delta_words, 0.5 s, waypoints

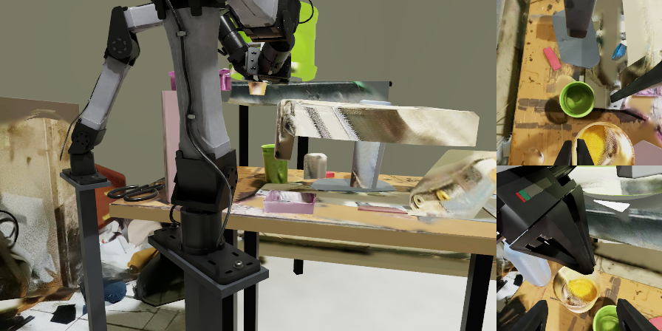R 35 -37 918, -17 37 91, 99 9 14, 60. L 28 -31 972, 56 81 -17, -20 -7 -98, 6. Camera 238, 0 20 98, 100 -1 0

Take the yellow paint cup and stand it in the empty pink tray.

R left 9 down 8 away 20 tipaway 0 open 1 L close 5
